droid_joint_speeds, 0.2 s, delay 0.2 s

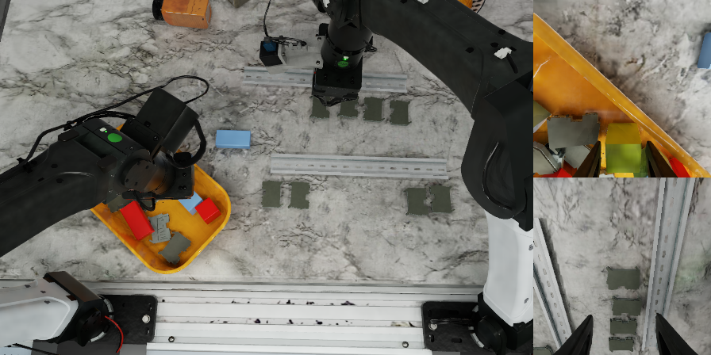R joints 31 123 107 -69 -5 -55, 366 -65 79, 2 11 -99, 100 -7 1, 54. L joints -32 80 42 -43 -6 -35, 215 189 34, 20 1 -98, 5 -100 0, 39. Camera 7 -6 712, 30 6 -95, 2 -100 -5

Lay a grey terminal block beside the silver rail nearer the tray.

[0.00, 0.00, 0.00, 0.00, 0.00, 0.00, 0.41, 0.00, -0.01, 0.00, -0.01, 0.00, 0.00, 0.58]
